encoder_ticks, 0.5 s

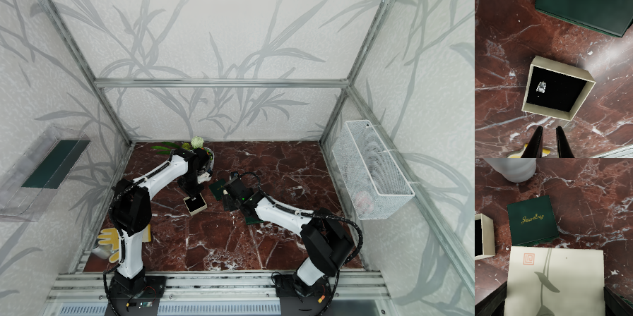R joints 44 91 56 -19 15 23, 320 -59 102, 58 21 -79, 28 -96 -4, 87. L joints -28 118 101 -77 -3 14, 336 135 93, -5 9 -99, -68 -73 -3, 14. Camera -115 -59 905, 63 -1 -77, -1 -100 0
2545,3085,2690,1837,2218,2310,87,1731,3395,3192,1172,2008,2212,14

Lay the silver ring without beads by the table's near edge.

2545,3085,2690,1837,2218,2310,84,1734,3474,3260,1151,1987,2379,14
